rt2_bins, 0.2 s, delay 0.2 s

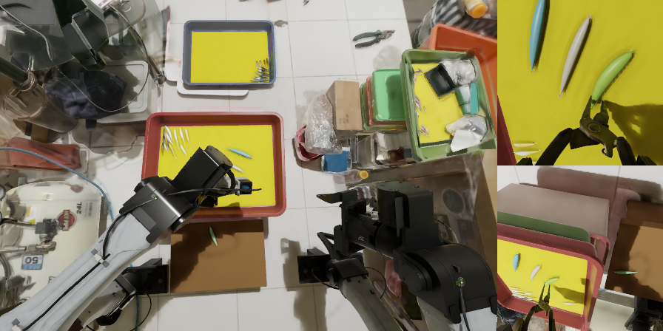R 178 -222 402, 23 42 -88, -97 -1 -26, 92. L 292 44 352, 32 -13 -94, -94 10 -34, 65. Camera 218 -35 912, 17 -4 -98, -5 -100 3

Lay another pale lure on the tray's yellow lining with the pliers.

0 128 128 128 128 128 128 1 129 127 130 127 127 128 78
